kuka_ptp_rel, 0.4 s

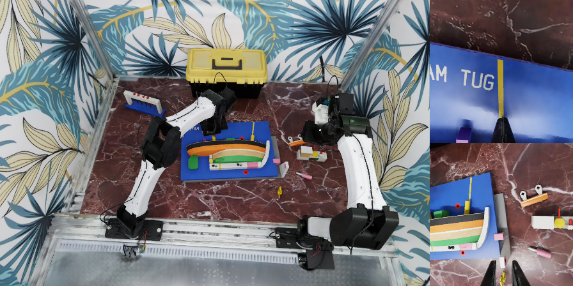R joints -3 73 76 -65 -13 5, 300 -279 225, 44 21 -88, -2 -97 -25, 15. L joints -36 134 117 -69 -6 -53, 400 43 51, 12 4 -99, 29 -96 0, 0. Camera -179 10 979, 50 2 -87, 5 -100 1

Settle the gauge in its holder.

R: GRIP(14.1)
L: PTP_REL {A1 0.99, A2 0.01, A3 10.14, A4 -9.56, A5 -2.40, A6 -0.97}
L: GRIP(55.4)
